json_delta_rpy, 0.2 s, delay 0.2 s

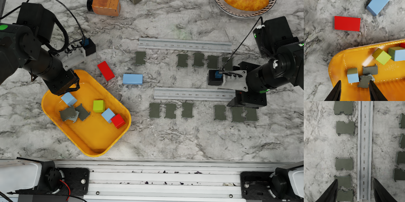R 228 -176 81, 1 39 -92, 100 -3 0, 54. L 256 247 103, 8 -13 -99, -79 -62 2, 43. Camera 7 -6 712, 30 6 -95, 2 -100 -5

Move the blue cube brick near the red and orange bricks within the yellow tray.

{"left": {"position": {"x": -4.5, "y": 6.4, "z": 0.4}, "rotation": {"roll": 0.8, "pitch": -0.1, "yaw": 2.0}, "grip": 0.46}}
